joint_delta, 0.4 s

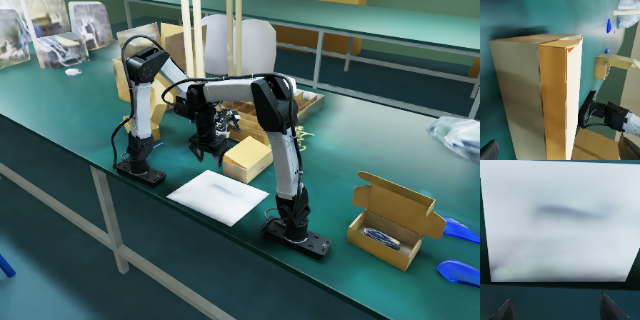R joints 84 104 89 -76 4 83, 44 21 142, 7 -2 -100, 3 -100 2, 63. L joints -15 99 48 -16 60 -25, 278 85 94, -2 -88 -47, -4 -47 88, 92. Camera -732 -579 785, 71 44 -55, 53 -85 0

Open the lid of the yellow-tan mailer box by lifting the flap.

R500500500500500500499 L492499480504517492501
